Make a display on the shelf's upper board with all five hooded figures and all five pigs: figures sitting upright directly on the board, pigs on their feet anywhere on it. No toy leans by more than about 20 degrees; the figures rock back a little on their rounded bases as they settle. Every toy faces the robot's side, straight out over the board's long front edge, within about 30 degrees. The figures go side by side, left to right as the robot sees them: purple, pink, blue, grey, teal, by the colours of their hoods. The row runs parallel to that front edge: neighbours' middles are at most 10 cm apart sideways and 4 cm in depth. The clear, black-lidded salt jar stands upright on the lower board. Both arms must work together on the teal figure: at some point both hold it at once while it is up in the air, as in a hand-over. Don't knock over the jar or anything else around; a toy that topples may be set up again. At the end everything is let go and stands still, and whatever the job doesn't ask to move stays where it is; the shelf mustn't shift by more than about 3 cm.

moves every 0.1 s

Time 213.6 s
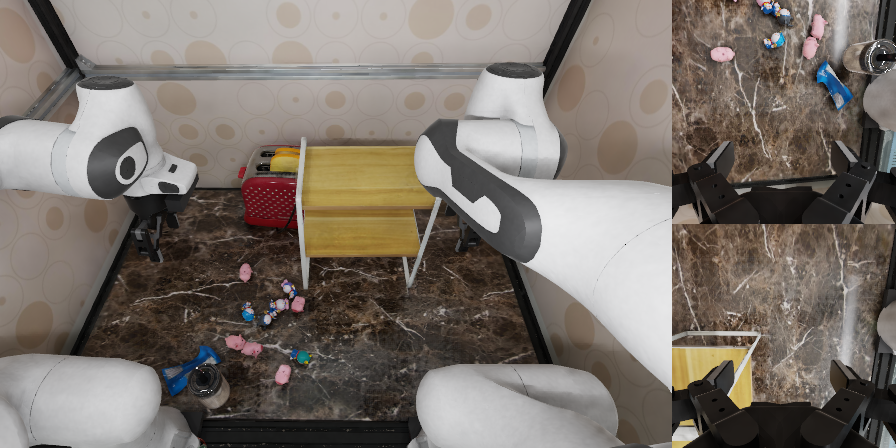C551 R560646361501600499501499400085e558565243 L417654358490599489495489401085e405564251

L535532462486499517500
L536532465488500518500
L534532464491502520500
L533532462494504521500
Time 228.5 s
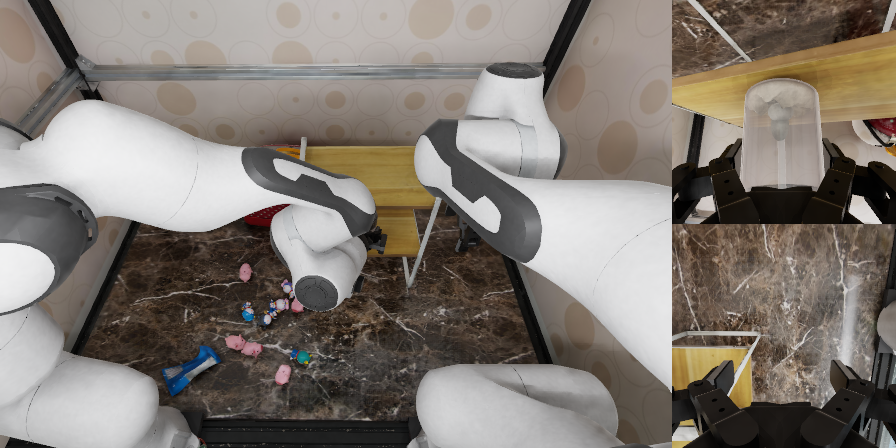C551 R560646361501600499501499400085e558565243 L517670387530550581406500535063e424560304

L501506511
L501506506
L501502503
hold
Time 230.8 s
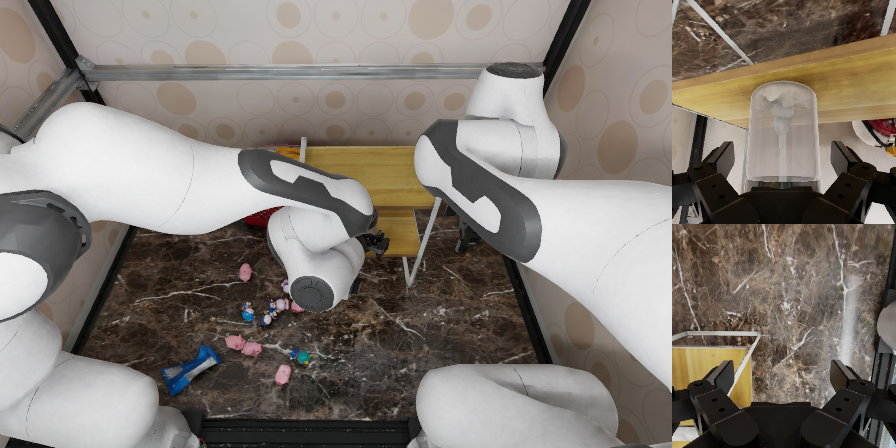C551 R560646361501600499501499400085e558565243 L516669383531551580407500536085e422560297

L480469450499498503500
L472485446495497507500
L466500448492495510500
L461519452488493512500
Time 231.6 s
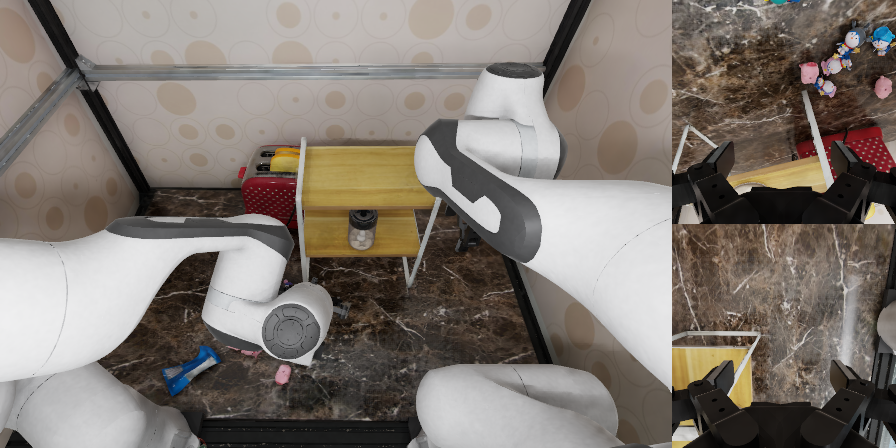C551 R560646361501600499501499400085e558565243 L488679343504583556405486527085e405558267

L468531463467497508500
L472533465462499506500
L474533466460501505500
L480536469461503503500
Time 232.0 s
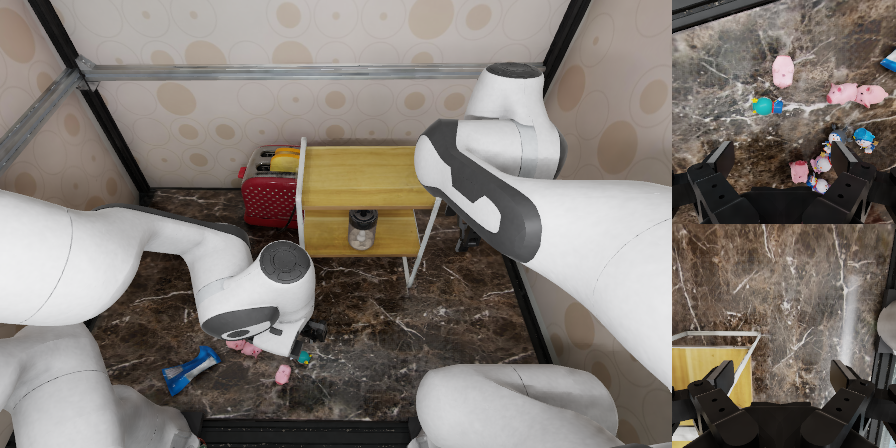C551 R560646361501600499501499400085e558565243 L475694329493600506406491532085e403557280

L483539470462503503500
L492536479471502502500
L499530485479502501500
L503512493490502499500
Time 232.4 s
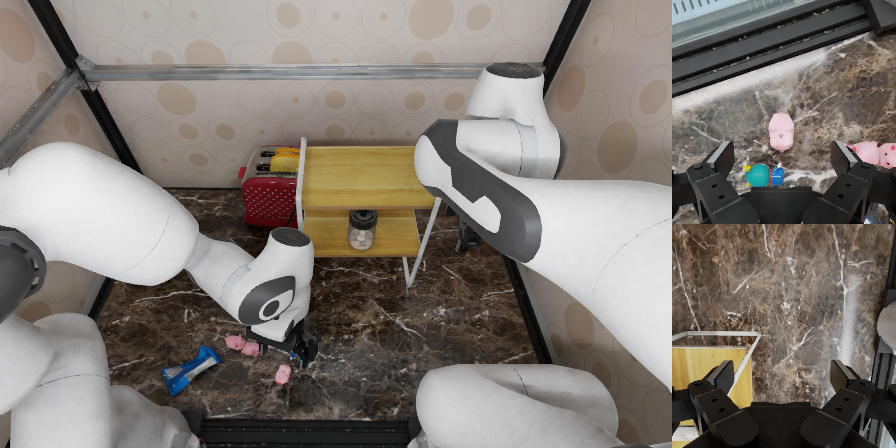C551 R560646361501600499501499400085e558565243 L470708321487595471407499536085e418558294

L502501497496501499500
L503494501
L501496499
hold
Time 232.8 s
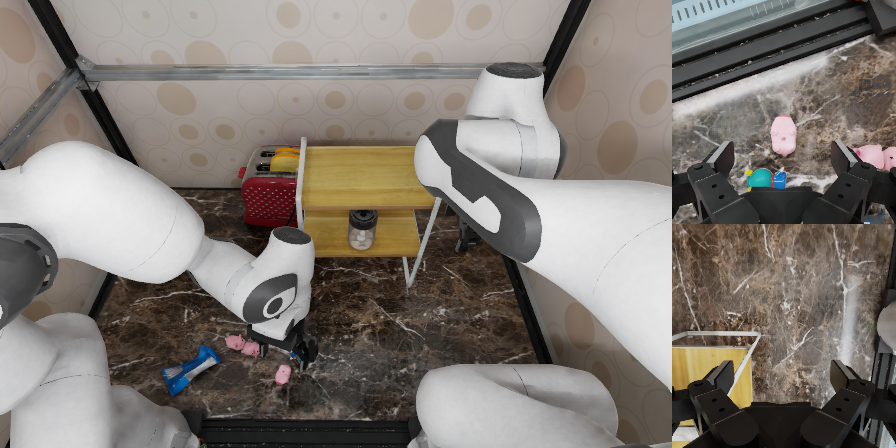C551 R560646361501600499501499400085e558565243 L470708320488594468407500537085e419558295

hold
hold
hold
hold
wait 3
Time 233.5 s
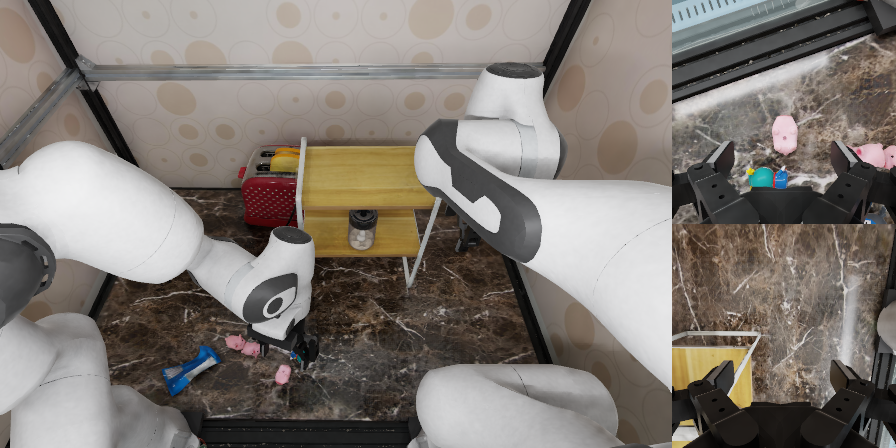C551 R560646361501600499501499400085e558565243 L471708320488594468407501537085e420558295

L498509497499501500463
L497518495499503500463
L497525494499502501466
L499525494500501501475
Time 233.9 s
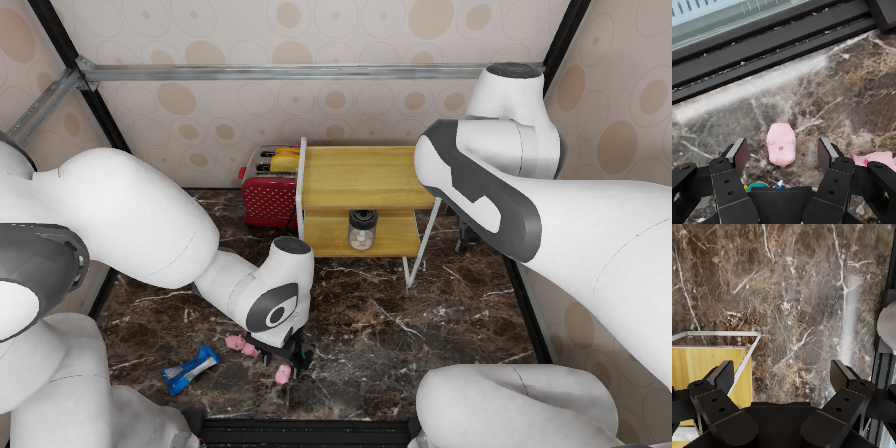C551 R560646361501600499501499400085e558565243 L469715318486593467408500539058e425560297

L500519494500500500485
L500516495500500499495
L500509497
L501504500
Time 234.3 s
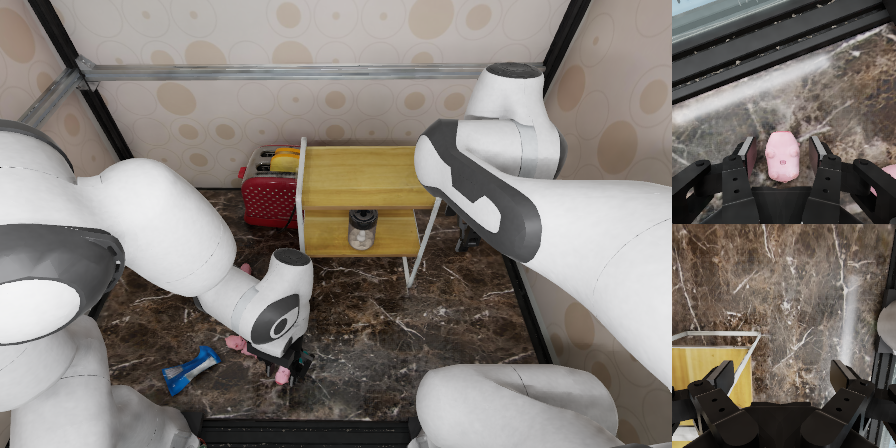C551 R560646361501600499501499400085e558565243 L469720316486593466408501539048e431561299

hold
hold
hold
hold
R499496488495504506482 L500500500500500500460
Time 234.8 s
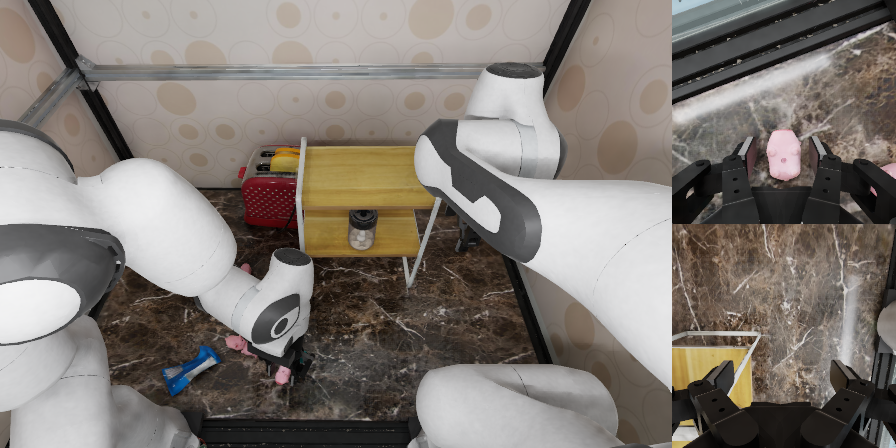C551 R560646361501600499501499400085e558565243 L469720316487593467408501539048e431562299

R497491476490509512482 L500500500500500500460
R490487468484514519485 L500500500500500500460
R483487467480518522495 L500500500500500500466
R473494474478521523500 L500500500500500500475
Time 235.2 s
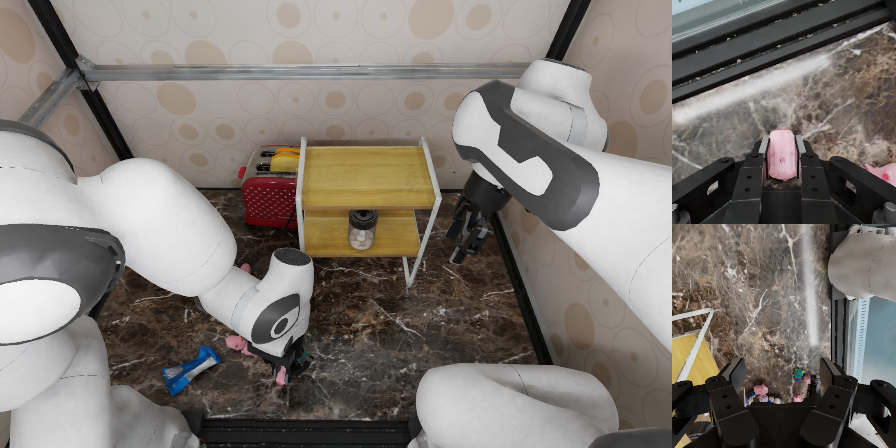C551 R555642349475595481484476404067e559564243 L469720317487593467408501539020e431562299

R470498484478522523500 L500500500500500500480
R465502490480523523500 L500485500500500500480
R464503493481524523500 L500471500500500500480
R460504496485525524500 L496449504492493492490
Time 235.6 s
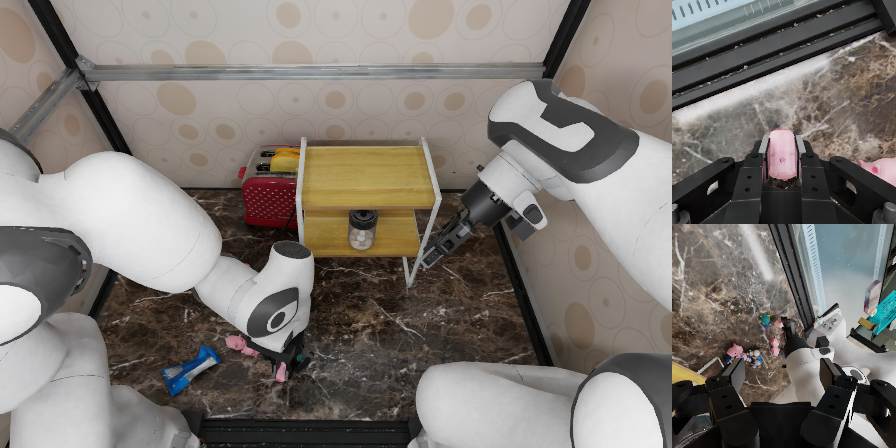C551 R539642344432568472467438429067e561561250 L470712317489593465407503538020e422559296

R456506498486525526500 L492440509484487485490
R449510501491522527500 L485440519477482479490
R443511501495520528500 L484445523475481479490
R436512502498513521500 L485453526474480479490
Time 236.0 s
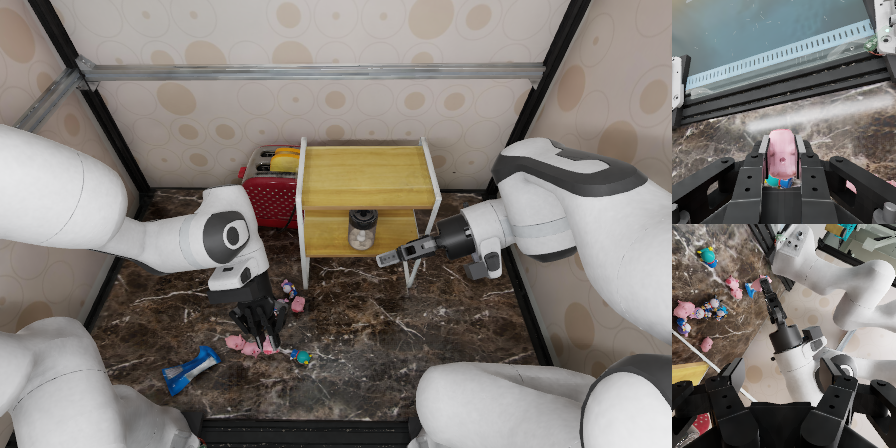C551 R521645344407536489476420445067e562562250 L465691323521578442406533510020e402556291

R435513503500507513500 L484456528474479480490
R434511505501503507500 L484459529476479480490
R435511505500502506500 L484459529477478479490
R437511501500502506500 L485457531477478479490
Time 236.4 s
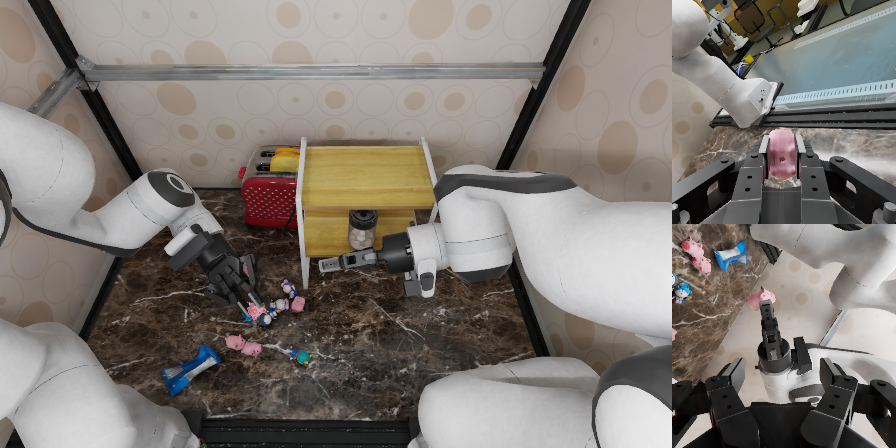C551 R494649345402521495485417446067e565560256 L459672335561542433424554465020e402557298

R437510501501502506500 L484455531478479478490
R449507501501502505500 L491461527483484482490
R462506501500502504500 L496467521488489485490
R484502503 L511479506492493490490
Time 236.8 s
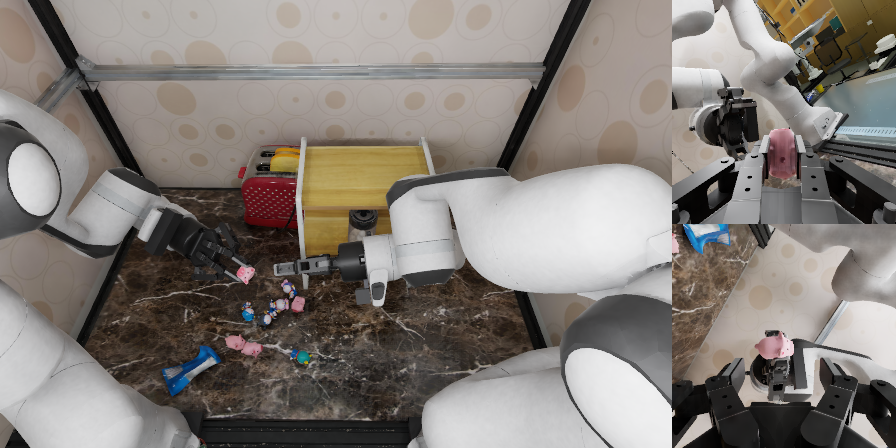C551 R473652345401514497490416446067e562557269 L455655346583506444452557434020e406560308

R495502501 L519488497493494492490
L515498493496497496490
L505500497
L498500502
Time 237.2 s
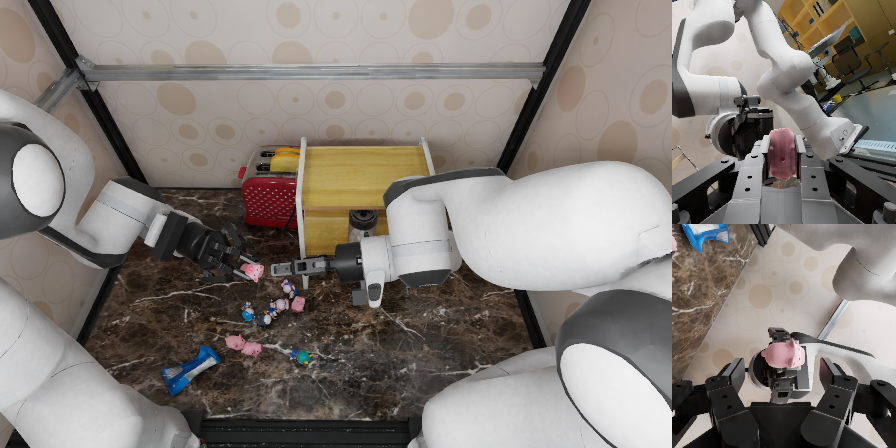C551 R472652345401513497490416446067e561557270 L460652345586496449459556428020e406560309

hold
hold
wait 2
R490501499498500502500
R479502498497501504500
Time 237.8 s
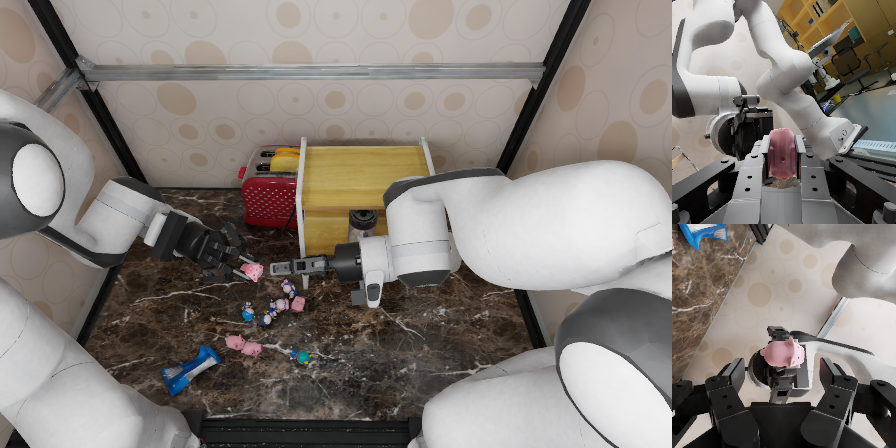C551 R470652345401511498492415447067e560557271 L460652345586496448459556428020e406560309

R474504497498500503500
R477504500
R484501502
R486501500
